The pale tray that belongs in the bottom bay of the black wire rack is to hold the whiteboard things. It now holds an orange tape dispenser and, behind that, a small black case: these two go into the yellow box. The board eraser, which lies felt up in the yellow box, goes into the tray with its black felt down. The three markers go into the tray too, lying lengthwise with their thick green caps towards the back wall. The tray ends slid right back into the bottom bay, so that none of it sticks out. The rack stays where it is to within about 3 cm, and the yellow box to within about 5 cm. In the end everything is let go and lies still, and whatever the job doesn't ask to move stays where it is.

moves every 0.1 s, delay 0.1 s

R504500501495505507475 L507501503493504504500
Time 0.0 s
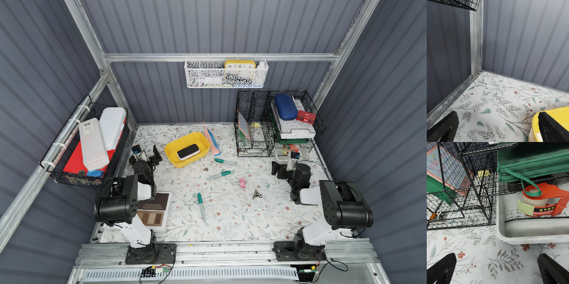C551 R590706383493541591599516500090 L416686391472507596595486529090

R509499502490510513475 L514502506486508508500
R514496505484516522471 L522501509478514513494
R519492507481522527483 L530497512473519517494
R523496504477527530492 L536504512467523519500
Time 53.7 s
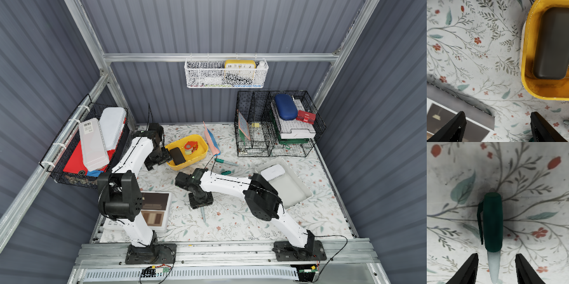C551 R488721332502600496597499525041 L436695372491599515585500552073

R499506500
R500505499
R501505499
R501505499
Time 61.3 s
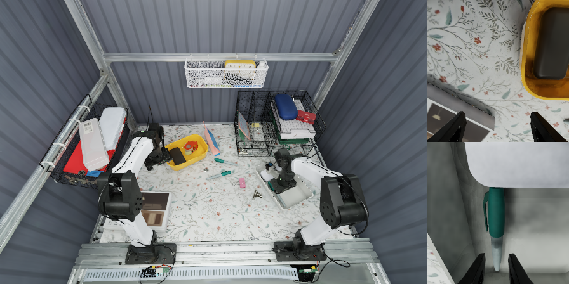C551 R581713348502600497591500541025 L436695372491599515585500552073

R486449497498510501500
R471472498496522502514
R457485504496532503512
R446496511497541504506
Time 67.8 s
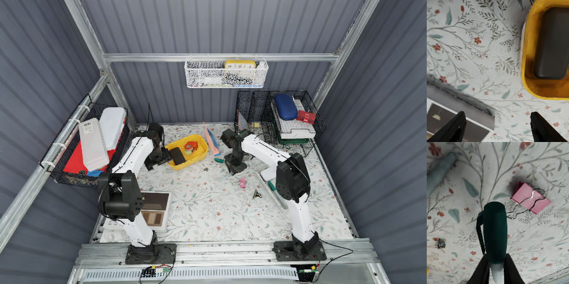C551 R528705365491599490560498420014 L436695372492599515585500552073

R572488493508447498490
R572486494507446499490
R572487494506446500490
R572488492504445500490
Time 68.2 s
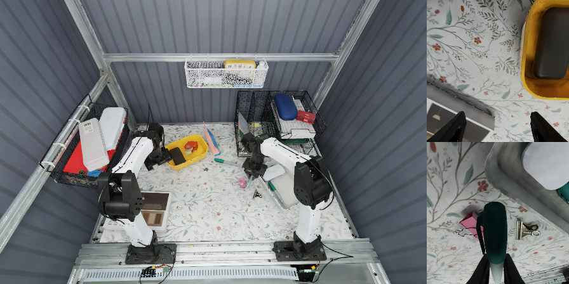C551 R551706359497599488589497455015 L436695372492599515585500552073

R572489490502445500490
R571489490501445500490
R564489490500449501490
R558490490500453501490
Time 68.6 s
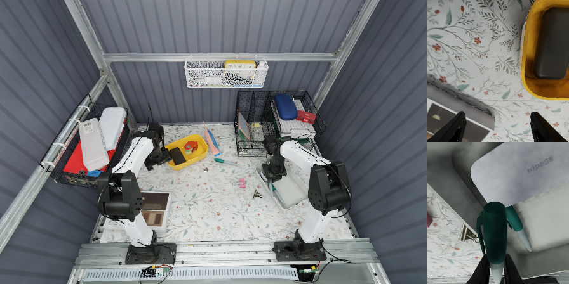C551 R573706355501599485600499500015 L436695372492599515585500552073

R544489492500461500490
R534489494500469500490
R521488498501479500490
R513488499501487500490
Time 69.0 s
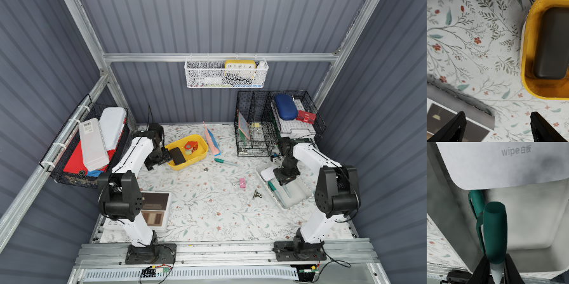C551 R585707352505599484594501533015 L436695372492599515585500552073

R508488499502492500490
R507488499502495500490
R506488499502497499490
R506488499
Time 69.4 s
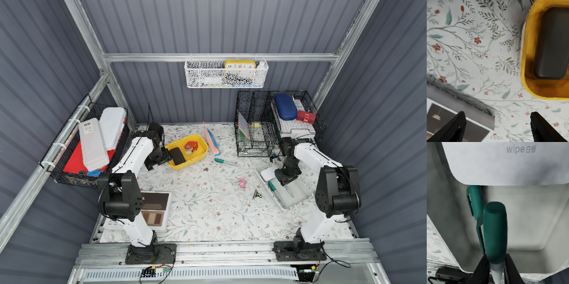C551 R586706352505599484591502541015 L436695372492599515585500552073

R506489499
R504492498
R502496499
R500498501
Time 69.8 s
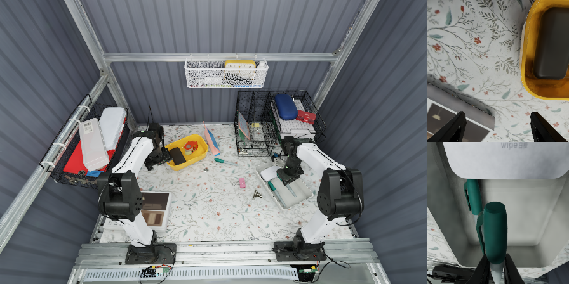C551 R588704352507599486591500542015 L436695372492599515585500552073

R500498502
R499499503
R499500502
hold
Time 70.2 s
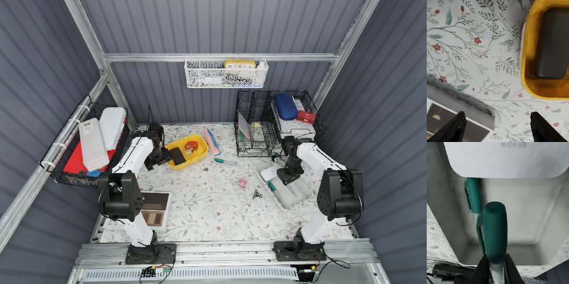C551 R588704352507599486591500542015 L436695372492599515585500552073

hold
R500512501
R500524500
R501534499
R501540497
R501538499
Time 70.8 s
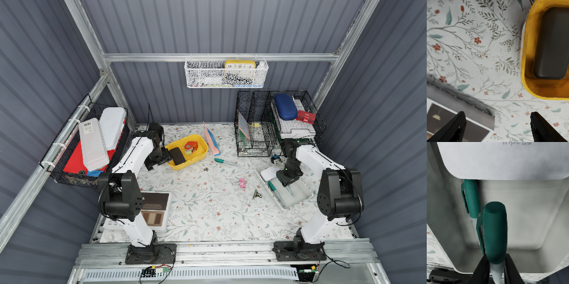C551 R588708351507599486591500542015 L436695372492599515585500552073

R502537501
R502533502
R501532502
R501524502
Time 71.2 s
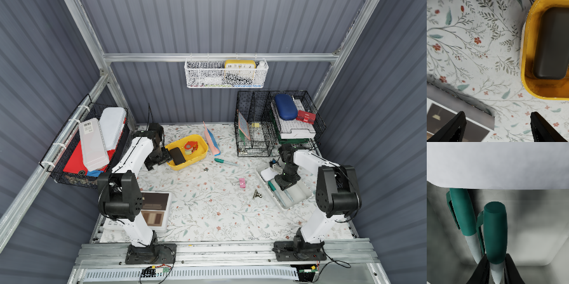C551 R588716351507599486591500542015 L436695372492599515585500552073

R501517501
R501512500
R501511497
R501511496498499500514
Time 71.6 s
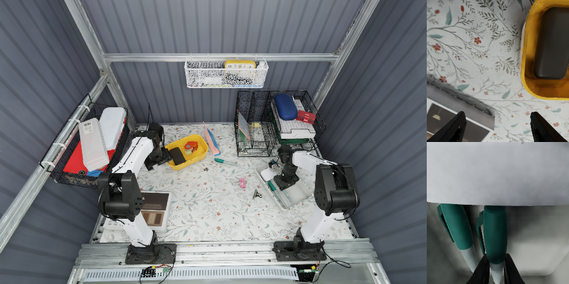C551 R588719352507599488591499542015 L436695372492599515585500552073

R501511496498499500511
R501509496498500500509
R501506497
R500502499
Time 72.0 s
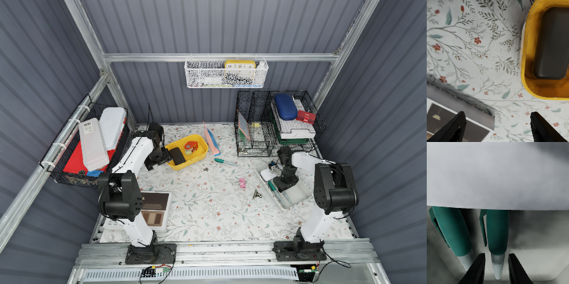C551 R588721351507599487591500542025 L436695372492599515585500552073

hold
hold
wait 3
R500483500
R499465501
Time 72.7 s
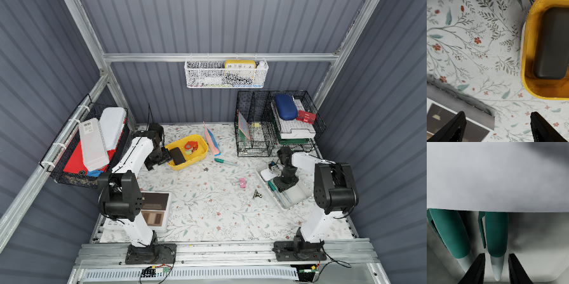C551 R589722351507599486591500542025 L436695372492599515585500552073

R494445505502498501500
R489430509505496502500
R474441514508490505515
R459459517510484508515
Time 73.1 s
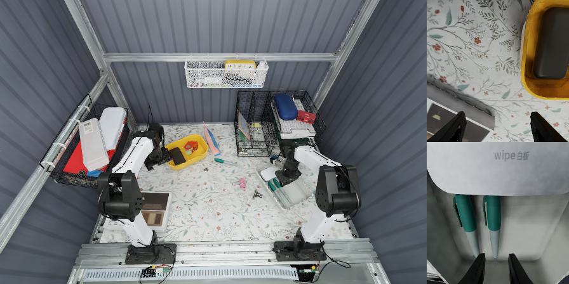C551 R588709355507599490590499543029 L436695372492599515585500552073

R441480524512477512508
R430490533515473515500
R424492546520471517500
R421495554522469519500
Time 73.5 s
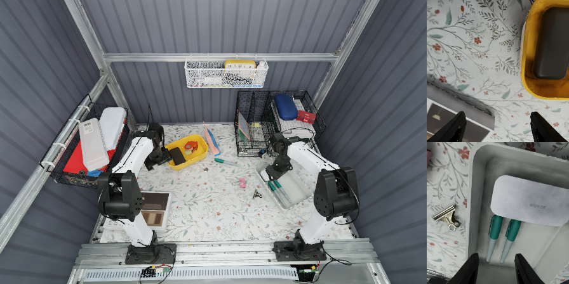C551 R572703361500600501578500562040 L436695372492599515585500552073

R419495556523468519500
R419493557524467520500
R424490553523469519500
R429488549522472518500
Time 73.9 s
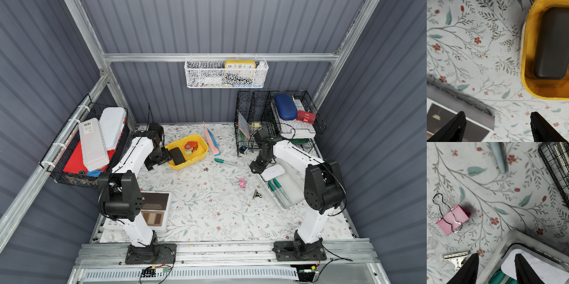C551 R551706375483598514556498583040 L436695372492599515585500552073

R442487539519477515500
R452486531516481513500
R466485521512487510500
R475484516509491508500
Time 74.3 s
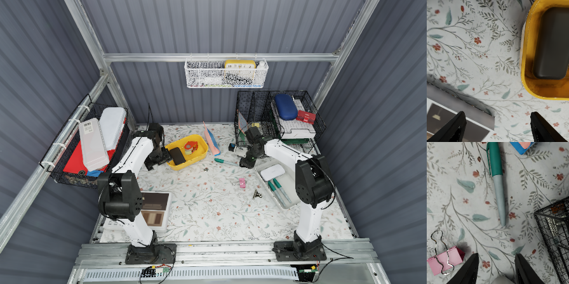C551 R539707384471593522540491591040 L436695372492599515585500552073

R481485511506494507500
R483486509505496506500
R485488507504496506500
R485488507504497506500
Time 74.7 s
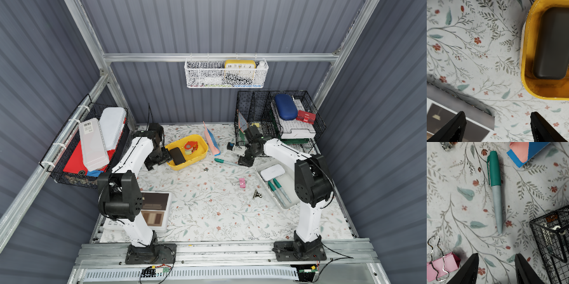C551 R536706386468592524536489593040 L436695372492599515585500552073

R487490506504497505500
R490493504503498503500
R495497501
R499498501
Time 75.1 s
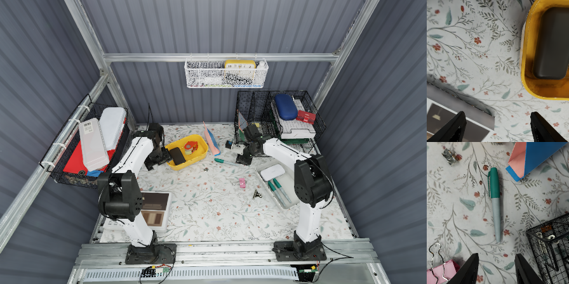C551 R533704388463589526534487593040 L436695372492599515585500552073

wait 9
R495513504
R490526508500500500500
R485537511
R482543511500499500500
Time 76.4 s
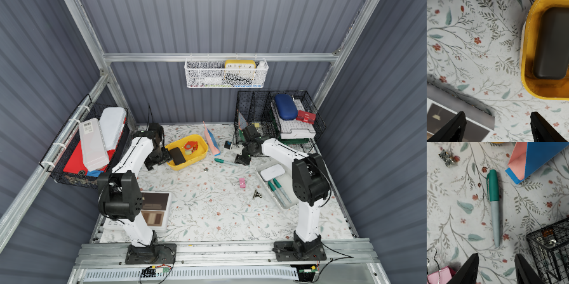C551 R531707389463589526533487593040 L436695372492599515585500552073

R483534510
R486526510
R489517510
R490513510502501502500
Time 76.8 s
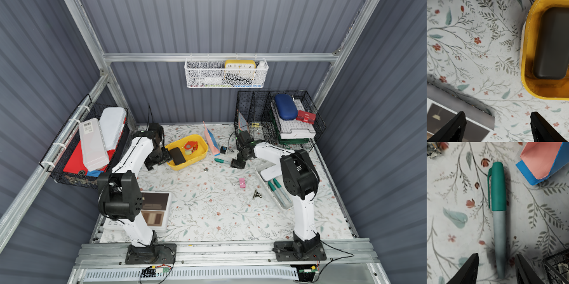C551 R527719391463590523531489594040 L436695372492599515585500552073

R493508507
R495504504
R496501502
R497501501
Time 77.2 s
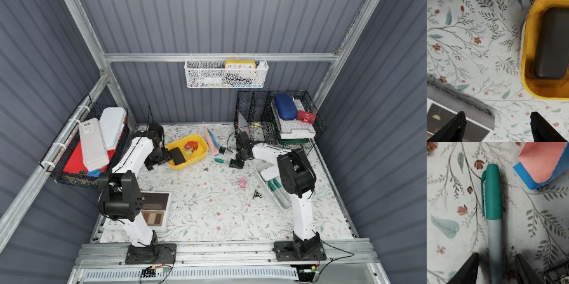C551 R526722393462589524531488594040 L436695372492599515585500552073

R497501501
R497502500
R497502500
R498502499
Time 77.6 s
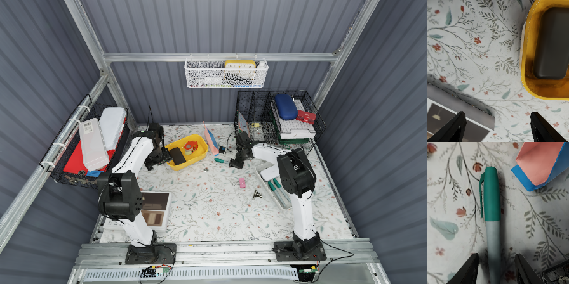C551 R525721393462589525532487594040 L436695372492599515585500552073

R499502499500501500461
R500501499500501500461
R501501499500500499484
R502502499500500499488
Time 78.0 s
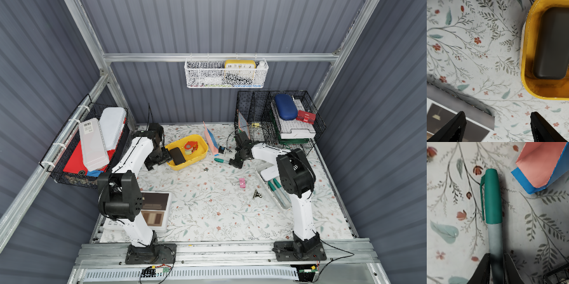C551 R525722393461589525533487594014 L436695372492599515585500552073

R502502499500500499488
R502502499500500499488
R502502499
R502501499
R502501499
R501501499
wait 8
R501483499
R502465499
R503444498
R503423499
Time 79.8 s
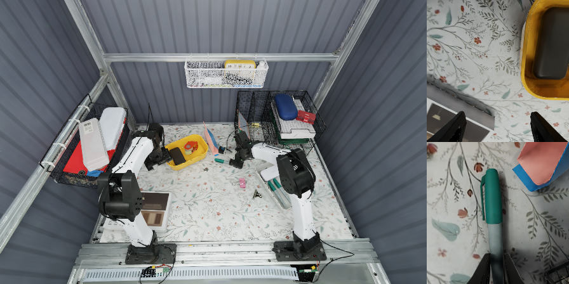C551 R525721392463590523533489594014 L436695372492599515585500552073

R511419496504503502490
R520428490504506503490
R542455475501513502490
R559479466499520501490
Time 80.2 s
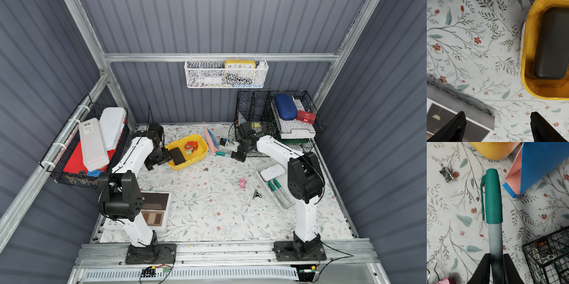C551 R527701390462589527534486593014 L436695372492599515585500552073

R573493464498525500490
R574491471502528501490
R569485476506528503490
R568484477507528503490
